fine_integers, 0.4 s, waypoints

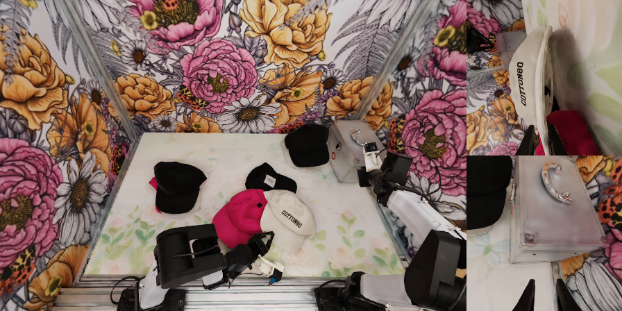R 389 -453 175, 75 -31 -58, -10 -92 37, 23. L 187 -76 59, 61 -76 -24, -4 27 -96, 16. Camera -61 58 795, 64 -1 -76, -1 -100 0
38910,-45293,17490,24947,959,11709,2322,18713,-7650,5923,-5711,20680,-15482,1641

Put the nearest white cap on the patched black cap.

38863,-45263,17496,24961,884,11688,2374,18715,-7653,6117,-5718,20598,-15553,0
